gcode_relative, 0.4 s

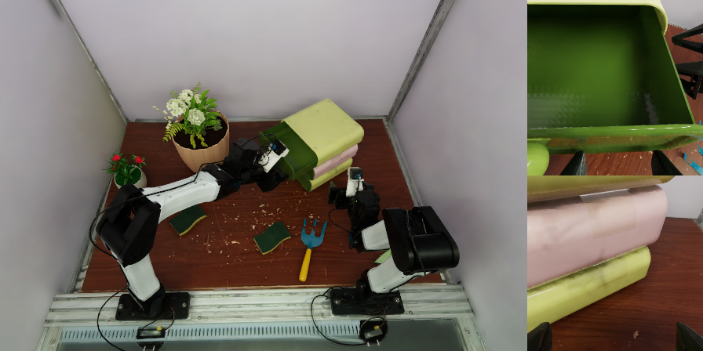R 356 -296 93, 94 0 -34, 1 -100 4, 89. L 353 -70 179, 41 -74 -53, -87 -50 3, 46. Camera -157 -12 920, 56 -1 -83, -2 -100 -1

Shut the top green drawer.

T2 G91 G1 X19.0 Y-30.9 Z-0.6 A-2.1 B-1.5 C0.1 S45.6
